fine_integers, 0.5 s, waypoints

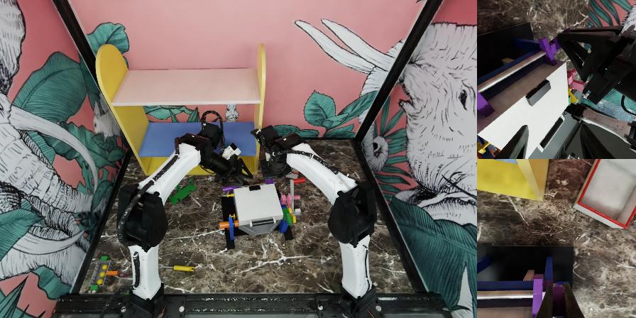R 414 -92 152, 31 -1 -95, 16 -99 6, 8. L 351 15 210, -11 -77 -63, -3 -63 78, 50. Camera -112 36 878, 64 0 -77, -1 -100 0
41446,-9164,15246,30600,2568,4895,846,35106,1527,21000,22473,-953,-1030,5008

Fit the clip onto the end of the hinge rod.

41485,-9348,14728,30598,2471,4674,2164,34997,1461,21032,22449,-938,-1148,4982
